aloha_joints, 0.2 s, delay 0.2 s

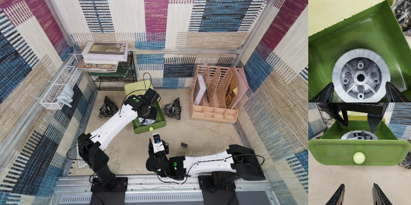R joints 86 91 52 1 65 34, 186 47 190, 93 26 -27, 27 -96 1, 43. L joints -39 97 99 -69 -14 -27, 330 90 225, 42 -6 -90, -16 -99 -1, 77. Camera -99 53 884, 62 -1 -79, -2 -100 0
[-0.677, 1.701, 1.732, -1.199, -0.244, -0.470, 0.82, 1.493, 1.588, 0.915, 0.014, 1.141, 0.598, 0.46]

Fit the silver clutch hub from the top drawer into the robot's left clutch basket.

[-0.674, 1.668, 1.587, -1.051, -0.245, -0.471, 0.81, 1.493, 1.588, 0.915, 0.012, 1.137, 0.598, 0.47]
